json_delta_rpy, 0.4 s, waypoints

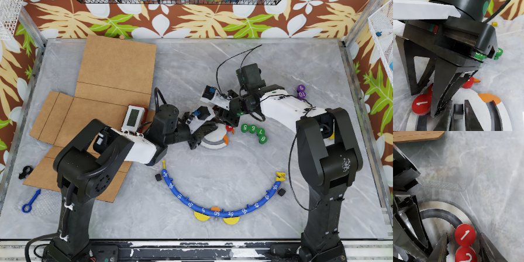R 427 -66 30, 16 63 -76, 96 -27 -2, 39. L 381 -59 38, 34 -88 -34, -93 -36 0, 11. Camera -4 -2 854, 41 -1 -91, -1 -100 0

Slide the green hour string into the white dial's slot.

{"right": {"position": {"x": -3.8, "y": -13.0, "z": 46.9}, "rotation": {"roll": -1.1, "pitch": -0.9, "yaw": 0.5}, "grip": 0.43}, "left": {"grip": 0.00}}
